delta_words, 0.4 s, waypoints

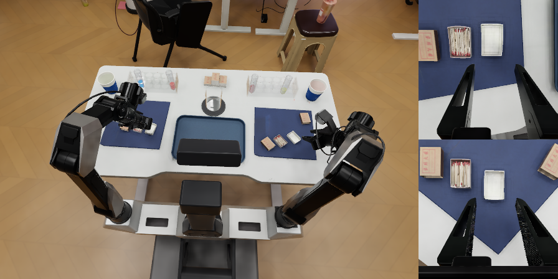R 391 804 446, -38 74 55, 82 0 57, 43. L -257 806 495, 11 91 40, 97 0 -26, 43. Camera 909, 0 88 47, 100 -1 0

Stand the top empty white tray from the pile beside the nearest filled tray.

done
